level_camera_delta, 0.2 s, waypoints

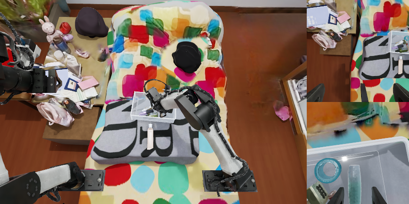R 81 917 442, 22 87 45, 96 -11 -25, 38. L -349 471 306, 0 88 48, 100 -1 0, 94. Camera 964, 1 89 45, 100 -1 0

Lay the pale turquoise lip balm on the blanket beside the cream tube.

R500509507503501500499 L500500500
